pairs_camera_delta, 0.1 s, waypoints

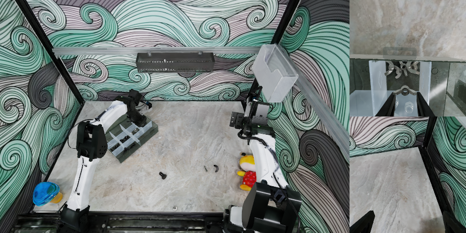R 325 12 799, 16 -17 97, 98 16 -14, 92. L -196 42 1026, 20 46 86, 76 48 -43, 29. Camera 866, -1 -64 -76

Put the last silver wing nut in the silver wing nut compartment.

R: position x=+0 y=+0 z=-1 rotation rx=+0.4 ry=+0.0 rz=-0.2 | L: position x=+1 y=-3 z=+0 rotation rx=+1.4 ry=+0.4 rz=+0.0 grip=-29
